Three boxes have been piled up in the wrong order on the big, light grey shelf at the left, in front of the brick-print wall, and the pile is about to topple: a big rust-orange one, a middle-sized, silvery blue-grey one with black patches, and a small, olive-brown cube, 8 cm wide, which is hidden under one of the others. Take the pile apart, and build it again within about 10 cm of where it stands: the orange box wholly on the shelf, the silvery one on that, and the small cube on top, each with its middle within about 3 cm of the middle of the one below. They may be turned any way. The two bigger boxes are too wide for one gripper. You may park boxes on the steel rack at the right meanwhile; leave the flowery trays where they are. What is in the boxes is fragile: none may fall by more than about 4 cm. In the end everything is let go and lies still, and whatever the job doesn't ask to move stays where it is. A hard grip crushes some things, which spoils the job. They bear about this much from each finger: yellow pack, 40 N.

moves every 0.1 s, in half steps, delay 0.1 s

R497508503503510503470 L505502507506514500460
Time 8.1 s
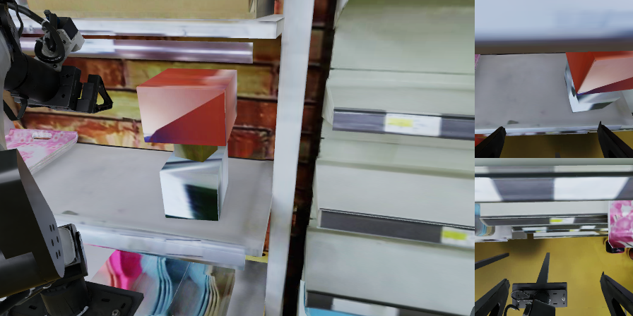C527 R602543345513588546597498477092 L430543388520554582597500476092

R492516507508520503470 L509502514510528498460
R484522521519532504486 L505504524520540497460
R479518529527540505500 L504500533528546494460
R469514537534544506500 L500502534534544487460
R464512541536546510500 L501500532536538482479
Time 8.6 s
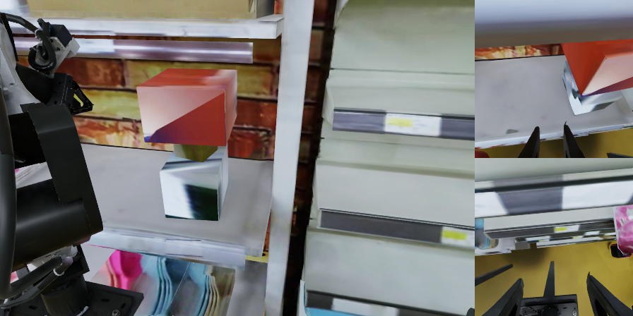C527 R598547351516582554595501470063 L427546392530549581594499466012

R456508542535546514500 L502504529534528472500
R455504540537546518500 L505508526532520465500
R474498527529542515500 L510504515522514468500
R474496521525540516500 L517504511516512468500
R461492527528534517500 L518504513515508471500
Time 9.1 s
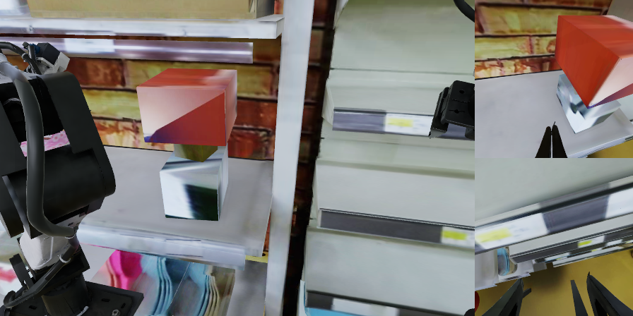C527 R585550360519572567590515458063 L424551398546531583589493454000

R446492533529530519500 L520510514511508468500
R444494532527530522500 L525510510507506467500
R442494533524528523500 L524510508503508469500
R439496532524526523500 L522510507502506471500
R464494522520522518500 L519506504499506475500
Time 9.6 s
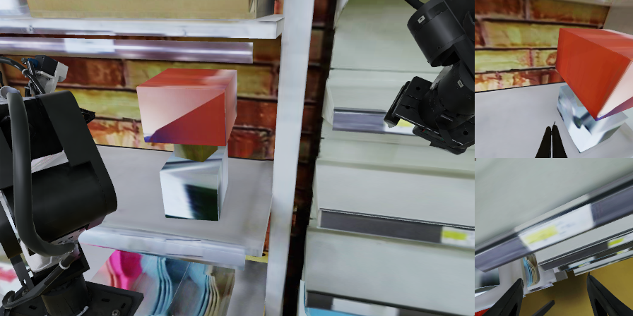C527 R570549366517563576583532455063 L424554403549516586587492452000

R461490521518520519500 L517508504498506477500
R451480523519518523500 L514508510499506481500
R430476529523514526500 L511510513502506482500
R451474523519514523500 L510512509498504484500
R453468524520514525500 L510512509496504482500
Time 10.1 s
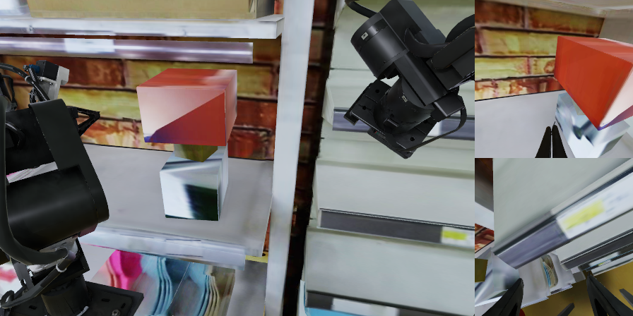C527 R557551371514560579577544453063 L426555406551508586586490450000

R445462529523512526500 L509510514499504485500
R425464535523510528500 L507510519499504485500
R449470524517510521500 L505512513497502486500
R450472525517508521500 L506510515497502486500
R440468533518508525500 L509506518500504487500
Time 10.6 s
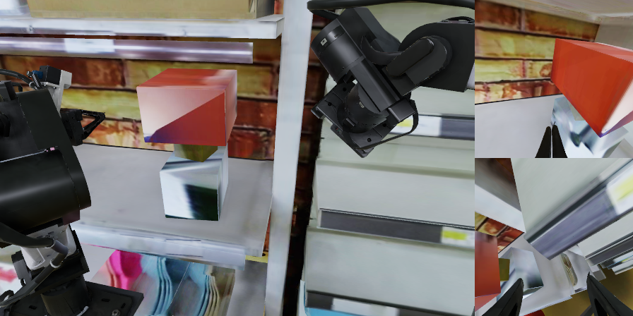C527 R544551376509555583569557455063 L427556408555502584583487446000

R425474539519504527500 L508506522499504485500
R446478527514504520500 L504510516495502487500
R449480530512502521500 L504506518495502487500
R442476539516502524500 L508502521500504489500
R428482547514498527500 L511500524500506487500
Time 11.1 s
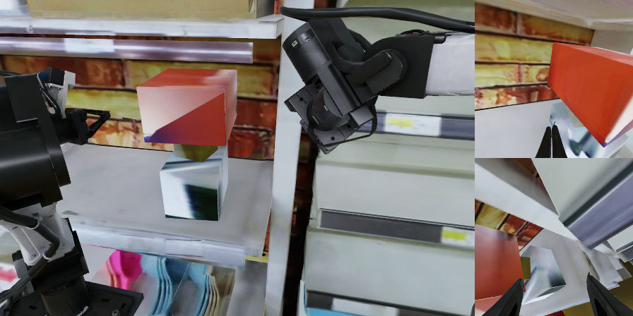C527 R532551383503549587560569460063 L429556412558497581580486442000

R446486531509498518500 L507506519495504487500
R445484536510494522500 L505500519496504489500
R437476547515492529500 L509492524501506491500
R429484557513490529500 L511488530503508490500
R431502560510488526500 L510484533502508489500
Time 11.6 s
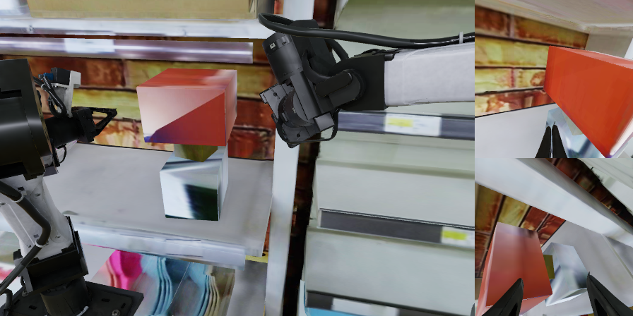C527 R520551392494540591550580468063 L432556416563493578576484437000

R437506566511488530500 L507480536502506489500
R445506564511488528500 L507474536503506490500
R451522561507484529500 L506476538503506490500
R451536561506480534500 L506478538503506490500
R465536543503484525500 L503482531501504491500
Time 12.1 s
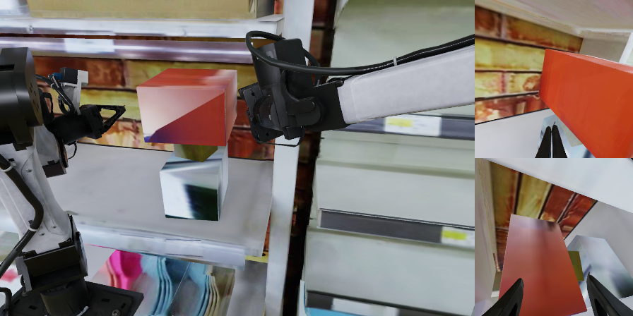C527 R507552407478525594530594482063 L435556422568489572570481431000

R475548535498480524500 L502482527502504493500
R480540537501476532500 L502480529504504494500
R497540542503476535500 L503482531502504493500
R504550539501476532500 L502486529502502493500
R511546528498482524500 L498484524
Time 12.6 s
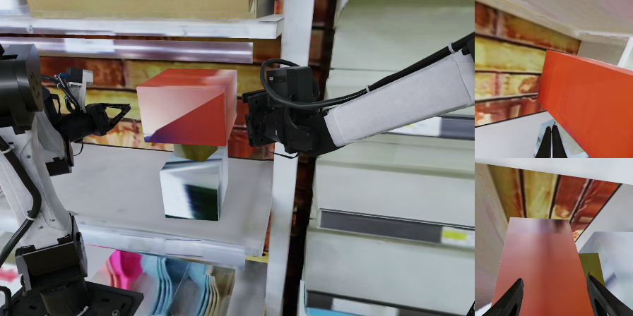C527 R506557415466515593514598489063 L436556425570487570566477429000

R517538521497488516500 L495486521
R505508507500492511500 L497480514
R494488500504492509500 L501476508507500502500
R488476496505492507500 L502472506510500503500
R487474494505494507500 L502472506510502503500
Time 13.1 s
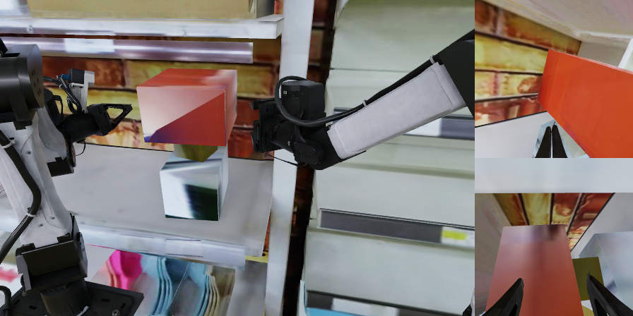C527 R508560418460510591506599491063 L436557426571487570566475429000

R489470493505494507500 L503470503510502505500
R490466495507496508500 L505470502510502505500
R492460495507496508500 L506470500510502505500
R492456495507496508500 L506470500510502505500
R489452493510496509500 L506468498513504506500
